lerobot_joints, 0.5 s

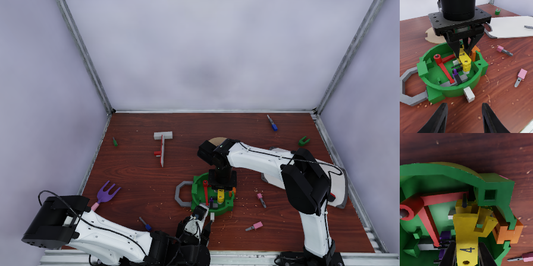R joints 48 116 88 -63 0 53, 250 -16 62, -1 0 -100, -8 -100 0, 23. L joints -96 67 21 -4 -56 -45, 113 51 107, 78 -45 -44, -50 -87 0, 43. Camera -155 47 862, 66 2 -75, 1 -100 -2
{"right_j1.pos": 48.0, "right_j2.pos": 115.9, "right_j3.pos": 88.3, "right_j4.pos": -62.6, "right_j5.pos": 0.2, "right_j6.pos": 53.0, "right_grip.pos": 24, "left_j1.pos": -95.8, "left_j2.pos": 67.4, "left_j3.pos": 21.0, "left_j4.pos": -4.1, "left_j5.pos": -55.7, "left_j6.pos": -44.8, "left_grip.pos": 45}

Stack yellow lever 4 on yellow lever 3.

{"right_j1.pos": 47.8, "right_j2.pos": 116.3, "right_j3.pos": 87.5, "right_j4.pos": -61.4, "right_j5.pos": 0.2, "right_j6.pos": 52.9, "right_grip.pos": 0, "left_j1.pos": -95.8, "left_j2.pos": 67.4, "left_j3.pos": 21.0, "left_j4.pos": -4.1, "left_j5.pos": -55.7, "left_j6.pos": -44.8, "left_grip.pos": 45}
